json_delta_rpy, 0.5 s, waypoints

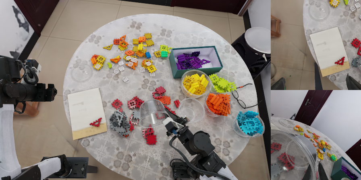R 219 -152 250, 83 56 -3, 48 -69 54, 8. L 272 346 314, 45 -2 -89, -1 -100 2, 92. Camera -17 -10 927, 44 -2 -90, 1 -100 2

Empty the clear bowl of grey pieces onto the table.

{"right": {"position": {"x": -12.4, "y": -73.2, "z": -1.4}, "rotation": {"roll": 7.0, "pitch": 12.1, "yaw": -9.3}, "grip": 0.00}, "left": {"position": {"x": 0.2, "y": 0.0, "z": 0.3}, "rotation": {"roll": 0.0, "pitch": -0.1, "yaw": 0.0}}}
